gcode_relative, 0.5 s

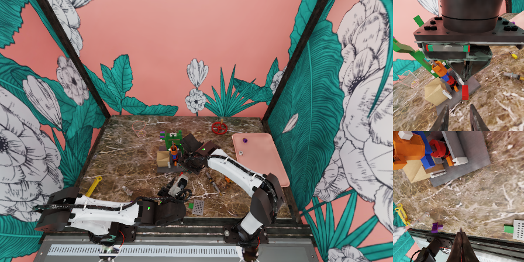R 248 -13 166, 15 41 -90, -34 -83 -43, 3. L 181 16 182, 94 -21 -27, -31 -85 -42, 27. Camera -122 -60 910, 63 -1 -78, 1 -100 2

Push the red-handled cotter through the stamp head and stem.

T1 G91 G1 X-0.2 Y0.6 Z0.8 A0.5 B-0.1 C0.2 S0.0
T2 G91 G1 X8.8 Y-3.3 Z-3.5 A-0.5 B0.1 C-0.2 S27.9
